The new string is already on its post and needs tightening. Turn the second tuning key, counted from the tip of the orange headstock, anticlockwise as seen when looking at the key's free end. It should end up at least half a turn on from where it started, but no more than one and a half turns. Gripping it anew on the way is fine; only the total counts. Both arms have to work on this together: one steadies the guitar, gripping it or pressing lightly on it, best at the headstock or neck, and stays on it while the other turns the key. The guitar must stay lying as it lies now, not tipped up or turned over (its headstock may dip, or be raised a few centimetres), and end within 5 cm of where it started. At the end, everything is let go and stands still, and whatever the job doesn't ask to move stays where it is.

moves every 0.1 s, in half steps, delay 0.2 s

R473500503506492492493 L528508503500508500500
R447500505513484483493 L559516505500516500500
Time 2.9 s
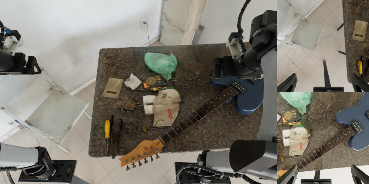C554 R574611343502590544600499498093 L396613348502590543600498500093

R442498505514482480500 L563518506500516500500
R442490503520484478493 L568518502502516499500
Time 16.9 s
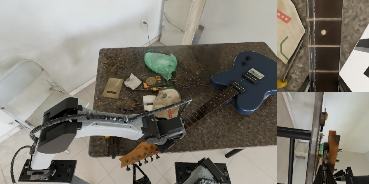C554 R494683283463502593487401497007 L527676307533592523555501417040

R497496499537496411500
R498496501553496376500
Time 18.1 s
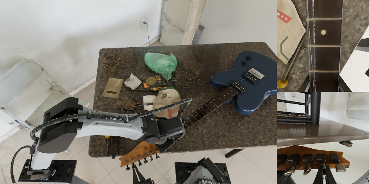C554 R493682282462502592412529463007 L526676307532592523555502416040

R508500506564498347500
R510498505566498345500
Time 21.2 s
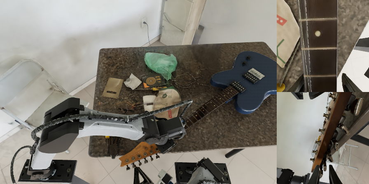C554 R496679277464503593534593511018 L527677306533592522552501414061

R500510475484496516500 L474418492501490496500
R499514477486494513500 L475420494501490496500
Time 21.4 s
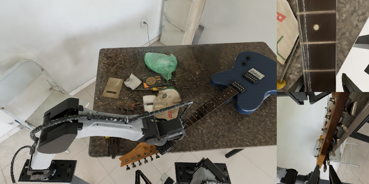C554 R497677275465505594532595507018 L526675305532592521551502414061

R495512474484492516500 L475424494501490496500
R494512475484492516500 L475426496501488496500
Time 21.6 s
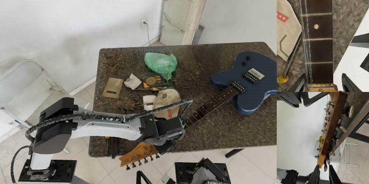C554 R498677275466505594532595506018 L525673304533592521551502414061

R492514475486492515500 L478428497501488496500
R492516477486492515500 L480432498501488496500
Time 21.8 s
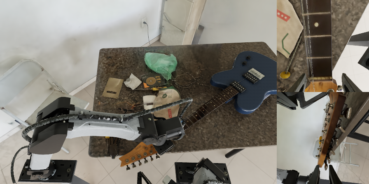C554 R499677274466506594531595505018 L524671304532592521551502414061

R490516476486492515500 L481432500501488496500
R488514477484490516500 L484428501502488493500
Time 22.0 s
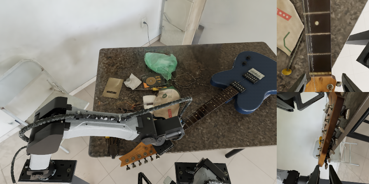C554 R500677273467507594531595504018 L523670303532593520551502414061

R487514475485490518500 L485424501501488491500
R486514477486490515500 L490426501501488491500
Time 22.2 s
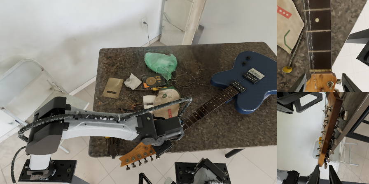C554 R500676273468507594530595503018 L522669303530593520551502414061

R485518482488490515500 L492432503501488491500
R484518484488490515500 L492440503501488491500
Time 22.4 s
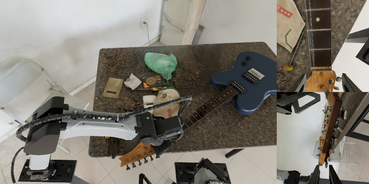C554 R500676272467508594530596502018 L522668302531593520551502414061

R483518482488490515500 L491444503502490493500
R483518482488490515500 L491444503502490493500
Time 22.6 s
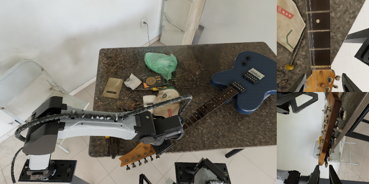C554 R500676272468508594530595502018 L522667302531593520551502414061

R484518484488490515500 L491444503502490493500
R485516488490492514500 L493448504502490493500
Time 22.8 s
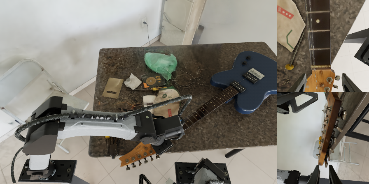C554 R500676272467508594529596502018 L521667302531593520551502414061

R487514492491494511500 L497464505502492493500
R492510494494496508500 L497486505501494497500
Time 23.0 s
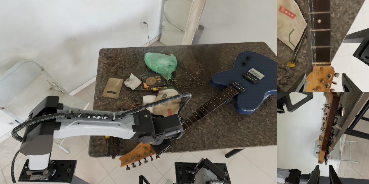C554 R499677271465509593527596501018 L521662302533592521553500415061

R495506497496498506500 L495506504
L496512501
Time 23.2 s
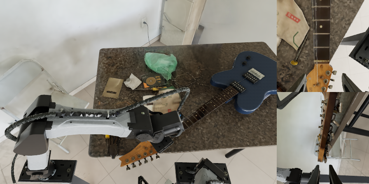C554 R499678270464510593524597499018 L521659303535591522555499416061

L498512501
L500512500
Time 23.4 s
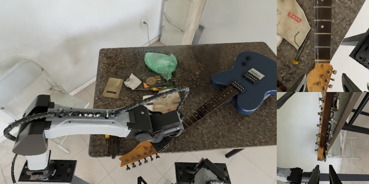C554 R498678270463510592523597498018 L521659303534591522556500417061

L500512500
L500510500
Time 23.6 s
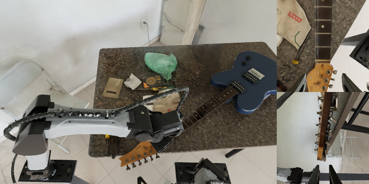C554 R498679270463511592523597498018 L521659303534591523556500417061

L500510500
L500510500
L500510500
L500510500
L500510500
L500510500
L500510500
L500506500
